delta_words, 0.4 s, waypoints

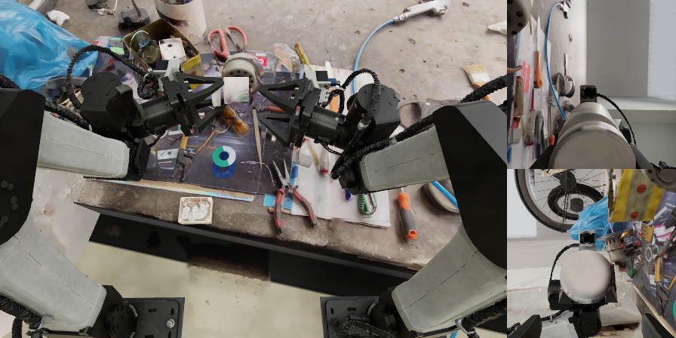R 21 406 310, -91 2 41, 1 100 -2, 75. L -67 400 333, 90 1 43, 0 -100 2, 52. Camera 558, 0 91 41, 100 0 0

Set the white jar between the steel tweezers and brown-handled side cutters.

R right 1 up 5 away 1 tipaway 1 open 1 L right 1 up 2 tipaway 1 close 4
